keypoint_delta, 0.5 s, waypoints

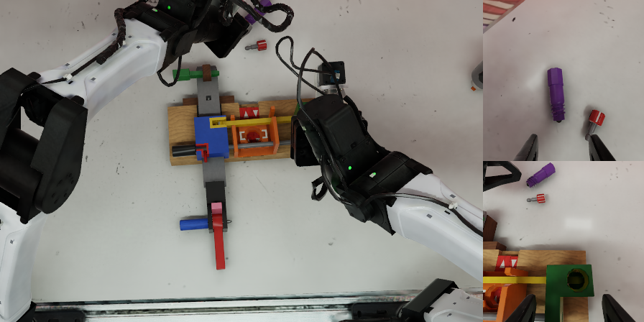R 146 755 310, -8 72 69, 99 1 11, 59. L 23 783 505, 50 70 51, 67 5 -74, 42. Camera 854, 4 95 31, 100 -4 0

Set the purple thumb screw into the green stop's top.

R501499499496501498505501499 L511515518497504503481511500
